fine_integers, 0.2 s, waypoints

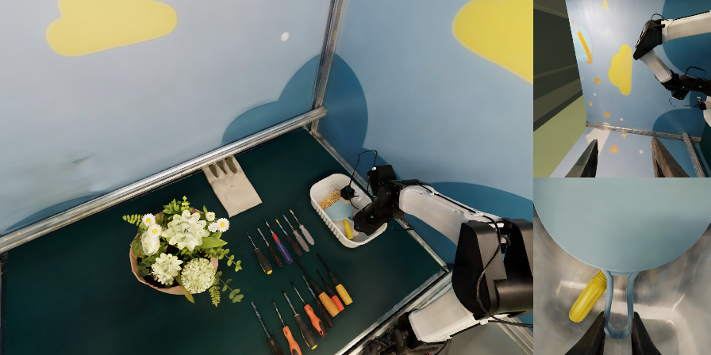R 290 -424 34, 13 4 -99, 13 -99 -2, 24. L 167 61 395, -6 -97 24, 3 -24 -97, 46. Camera 155 2 762, 50 -29 -82, -50 -87 1
28965,-42418,3372,-30989,-2058,-1998,2432,16718,6101,39540,-1074,-19258,24578,4639

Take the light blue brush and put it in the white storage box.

29465,-42626,3382,-31078,-2182,-2307,3722,16703,6091,39549,-1082,-19254,24576,4588
